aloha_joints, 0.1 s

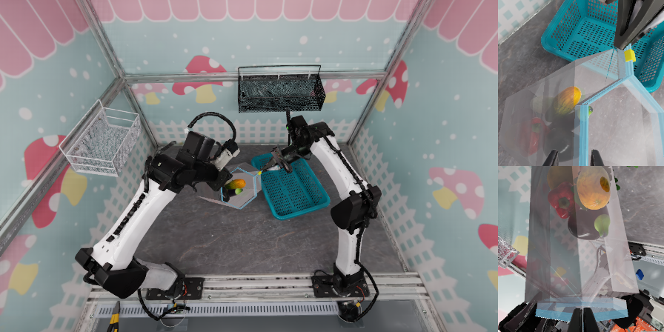R joints 22 115 127 -86 -56 61, 326 -25 294, -17 83 -54, -58 -52 -62, 1. L joints -33 80 99 -68 6 14, 280 103 331, 49 -45 -74, -73 -67 -8, 23. Camera -132 34 876, 63 -1 -77, -1 -100 0
[-0.574, 1.389, 1.736, -1.185, 0.109, 0.249, 0.25, 0.381, 2.013, 2.218, -1.499, -0.979, 1.065, 0.02]

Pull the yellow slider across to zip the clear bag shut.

[-0.801, 1.406, 1.798, -1.202, -0.364, 0.205, 0.33, 0.381, 2.018, 2.218, -1.500, -0.977, 1.062, 0.00]
